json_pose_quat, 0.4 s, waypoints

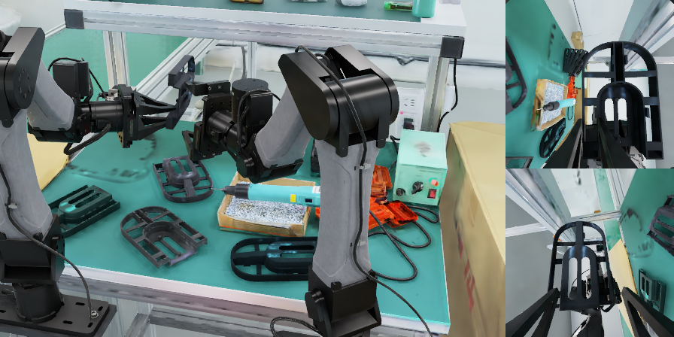R 340 90 212, 62 78 -2, -12 8 -99, 91. L 359 141 189, 54 -83 -12, 6 -11 99, 23. Camera -602 -235 664, 84 19 -50, 22 -98 0
{"right": {"position": [0.340, 0.090, 0.212], "rotation": [0.677, -0.655, 0.283, -0.182], "gripper": 0.091}, "left": {"position": [0.359, 0.141, 0.189], "rotation": [0.634, 0.719, 0.213, 0.191], "gripper": 0.023}}

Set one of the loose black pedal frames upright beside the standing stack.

{"right": {"position": [0.345, 0.073, 0.221], "rotation": [0.680, -0.639, 0.294, -0.210], "gripper": 0.092}, "left": {"position": [0.360, 0.144, 0.185], "rotation": [0.628, 0.721, 0.223, 0.190], "gripper": 0.010}}
